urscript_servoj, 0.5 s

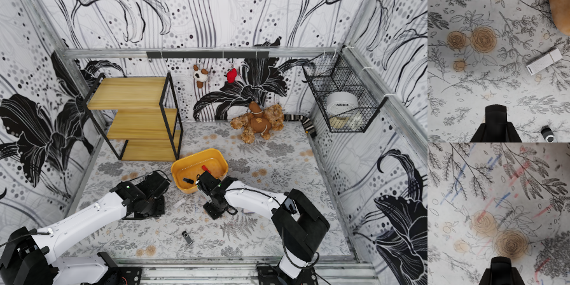R joints 48 98 62 -43 1 6, 227 -60 46, 15 14 -98, 66 -75 0, 17. L joints -39 75 53 -56 -7 -47, 208 164 94, 25 0 -97, 13 -99 3, 18. Camera -111 -72 883, 63 2 -78, 0 -100 -3
servoj([0.8330, 1.7028, 1.0796, -0.7491, 0.0253, 0.1060]) # right
rq_move(207) # right
servoj([-0.6754, 1.3029, 0.9231, -0.9827, -0.1249, -0.8261]) # left
rq_move(204) # left

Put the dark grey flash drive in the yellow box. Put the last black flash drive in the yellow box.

servoj([0.8228, 1.6520, 1.2571, -0.9959, 0.0211, 0.0969]) # right
rq_move(248) # right
servoj([-0.6731, 1.2851, 0.9989, -1.1300, -0.1187, -0.8236]) # left
rq_move(239) # left
